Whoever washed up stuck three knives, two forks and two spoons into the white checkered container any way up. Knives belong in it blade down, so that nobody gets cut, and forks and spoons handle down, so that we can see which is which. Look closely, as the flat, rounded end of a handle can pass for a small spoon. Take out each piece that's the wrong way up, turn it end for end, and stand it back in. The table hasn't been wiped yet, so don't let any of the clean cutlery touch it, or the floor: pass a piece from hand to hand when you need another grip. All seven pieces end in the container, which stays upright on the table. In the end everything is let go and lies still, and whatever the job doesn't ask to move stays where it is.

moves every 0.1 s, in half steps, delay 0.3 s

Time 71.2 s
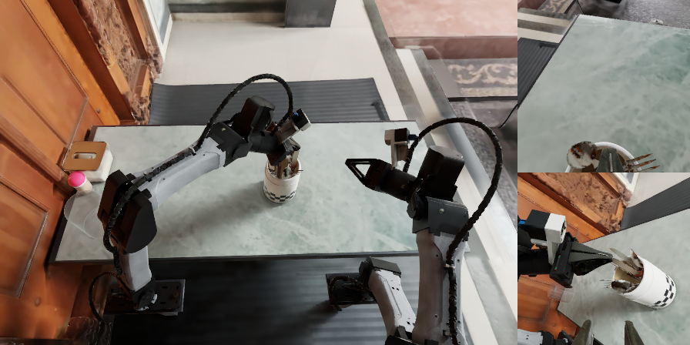C559 R554642344433534566564572528026 L529658367579556526531501405002

L475432511488486497499
L472432513483484492499
L472430515479484490499
L466434518476482485499
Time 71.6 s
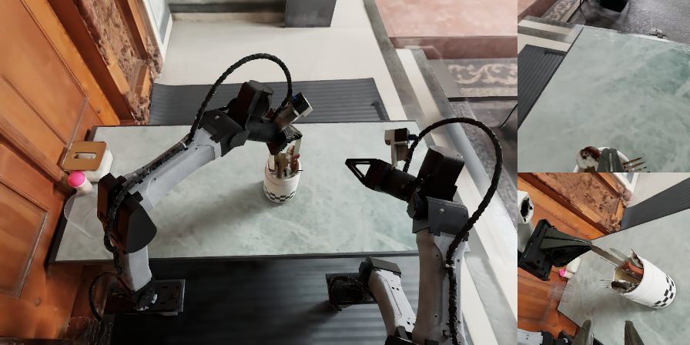C559 R554642344433534566564572528026 L528645367580553528534499406002

L462438520472480483499
L466460512475484487499
L468452513480486482499
L468442513485488476499
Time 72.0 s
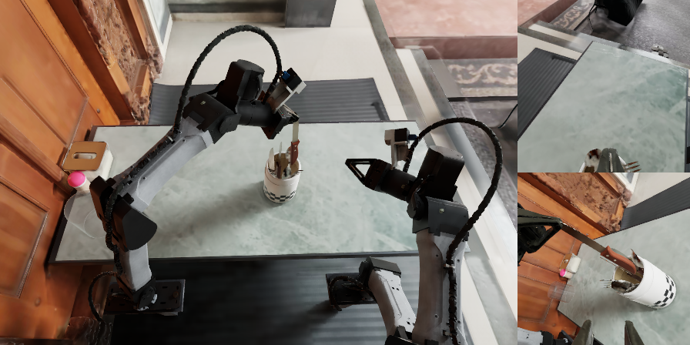C559 R554642344433534566564572528026 L524632371581549532542491410002

L468438513489488477499
L460436514489486473499
L454436511487484470499
L447432506488484466499
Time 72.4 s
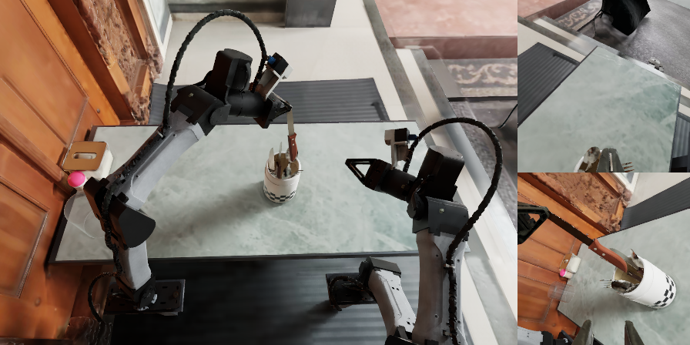C559 R554642344433534566564572528026 L519628374582546534548478415002

L443434506486482464499
L445438506486482462499
L445442506485482458499
L445446504483480456499
